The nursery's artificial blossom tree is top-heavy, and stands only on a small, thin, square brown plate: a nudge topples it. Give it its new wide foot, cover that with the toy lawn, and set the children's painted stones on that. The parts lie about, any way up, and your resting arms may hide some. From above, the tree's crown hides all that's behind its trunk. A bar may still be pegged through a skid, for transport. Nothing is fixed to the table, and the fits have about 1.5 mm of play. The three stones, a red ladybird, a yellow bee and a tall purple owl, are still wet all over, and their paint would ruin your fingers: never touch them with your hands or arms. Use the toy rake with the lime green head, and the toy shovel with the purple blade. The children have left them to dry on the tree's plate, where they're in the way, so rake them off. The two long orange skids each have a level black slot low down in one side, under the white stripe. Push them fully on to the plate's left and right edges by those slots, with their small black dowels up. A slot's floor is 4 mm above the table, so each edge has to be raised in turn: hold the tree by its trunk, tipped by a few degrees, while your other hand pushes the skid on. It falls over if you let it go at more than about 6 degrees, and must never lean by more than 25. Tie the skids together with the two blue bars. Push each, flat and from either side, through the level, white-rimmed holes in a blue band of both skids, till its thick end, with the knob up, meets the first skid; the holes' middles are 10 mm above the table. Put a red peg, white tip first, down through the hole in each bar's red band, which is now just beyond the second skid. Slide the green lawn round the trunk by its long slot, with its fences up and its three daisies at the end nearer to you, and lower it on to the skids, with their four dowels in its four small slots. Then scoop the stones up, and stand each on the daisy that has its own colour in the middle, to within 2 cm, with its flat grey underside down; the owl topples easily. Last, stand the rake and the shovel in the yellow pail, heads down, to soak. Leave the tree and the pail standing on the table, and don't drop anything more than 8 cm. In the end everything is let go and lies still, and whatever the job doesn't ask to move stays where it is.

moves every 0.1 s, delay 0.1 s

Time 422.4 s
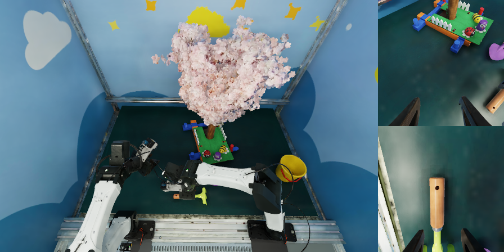C550 R498700317493600505502495600046 L462670346551563559577498436047

R483491492494498508500 L478517525502482501500
R482491493494498509500 L479519524502483501500
R483493493494498508500 L481515522503485501500
R486495493495498506500 L485505518504489501500
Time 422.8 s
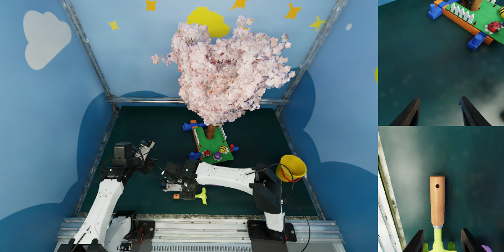C550 R498698317493600505502495600046 L457678351541566563586497449047

R490497494495498505500 L487503516504490501500
R494500495496499503500 L488503515504491501500
R497502496 L488506513502492501500
R499502499 L489506511502493501500
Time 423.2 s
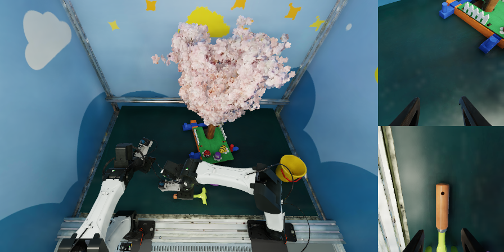C550 R495697315488599501502500600046 L454681355535565567590498456047

L490504511502493501500
R501501501 L490503510502493501500
L491504510502493501500
L492503509502494501500
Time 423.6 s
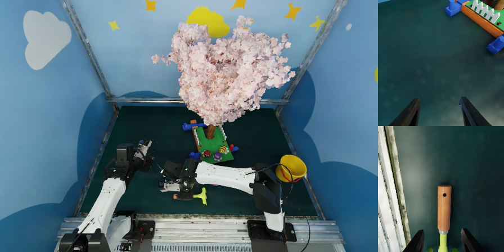C550 R495697315488599499502501600046 L453684356531565569592499460047

L493502508502496500500
L494499507502497500500
L496498506
L496498505
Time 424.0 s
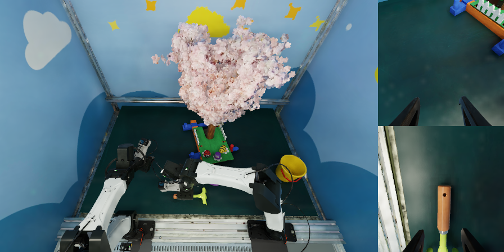C550 R495697315488599499501501600046 L452685357529565570593499463047

L496499504
L496499504
L497499503
L498499502
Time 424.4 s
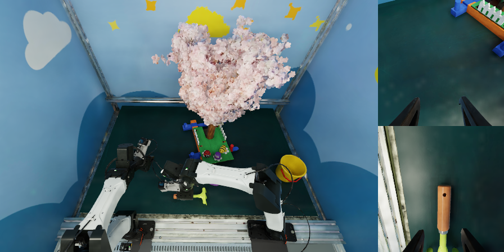C550 R495697315488599499501501600046 L451684358528565571593499463047

L499499501
hold
hold
hold
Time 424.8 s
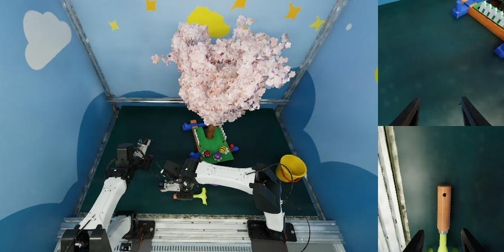C550 R495697315488599500501501600046 L451684358528564571593500464047

R500511500501500499500
R500520501
R500521501502500499500
R501525499
R499522500
R498521499501500500500
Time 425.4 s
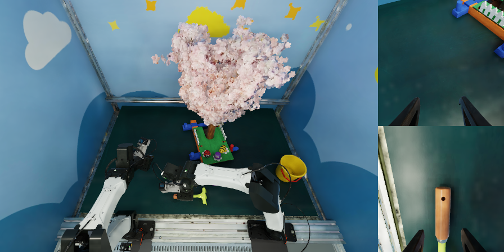C550 R495702316489599501502500600046 L451684358528564571593500464047

R498518499
R498516498
R499514498
R499514498
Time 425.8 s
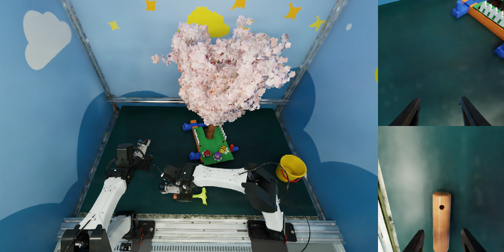C550 R494706316489599501502499600046 L451684358528564571593500464047

R500515498
R501516497
R501514497
R501511497
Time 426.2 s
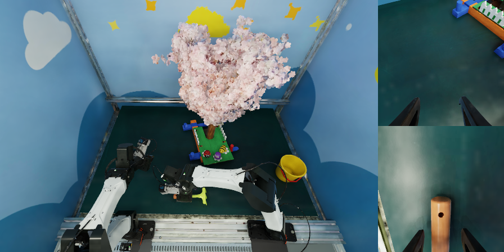C550 R494709316488599501502499600046 L451684358528564571593500464047

R501508498
R502506497
R502506497
R502505497
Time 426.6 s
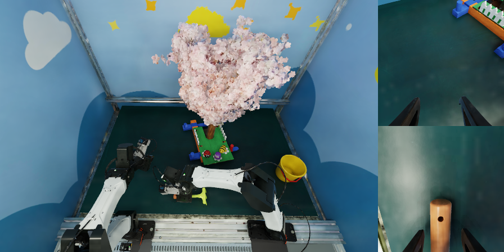C550 R494710316488599501502499600046 L451684358528564571593500464047

R501503498
R500502498500500499460
R500501498500500499460
R500500499500500499473
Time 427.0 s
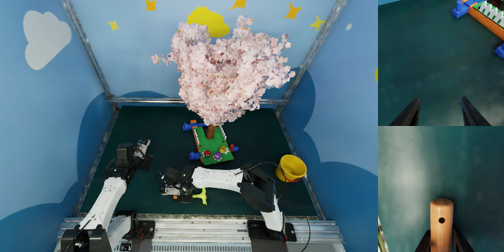C550 R494711316489599502502499600024 L451684358528564571593500464047

R500500499500500500479
R500500499500500500479
R500500499500500500479
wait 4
R502485500
R504471501501501500490
